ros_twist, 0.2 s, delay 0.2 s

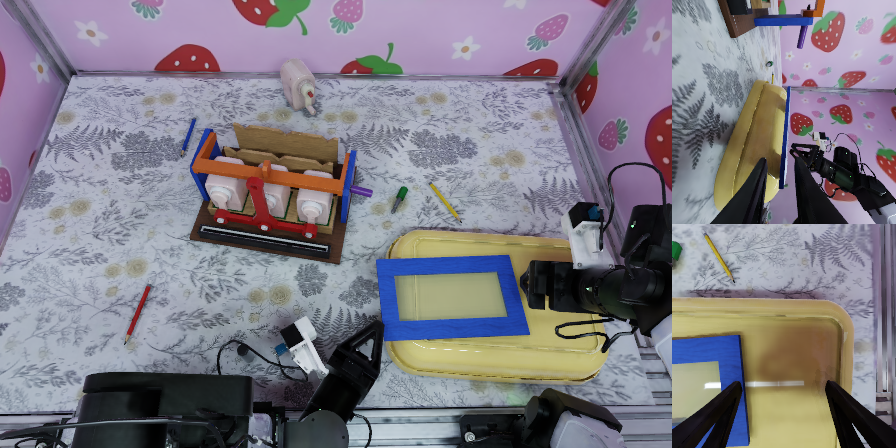R 210 -357 103, 41 0 -91, -6 -100 -3, 85. L 143 -78 76, 83 -55 -10, 9 -5 99, 27. Camera 0 -3 696, 47 -3 -88, -2 -100 3

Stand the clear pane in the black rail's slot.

right_twist: {linear: {x: 0.003, y: -0.001, z: 0.005}, angular: {x: 0.00, y: 0.00, z: 0.00}}
right_gripper: {position: 0.084}
left_twist: {linear: {x: 0.000, y: 0.000, z: 0.000}, angular: {x: 0.00, y: 0.00, z: 0.00}}
left_gripper: {position: 0.026}
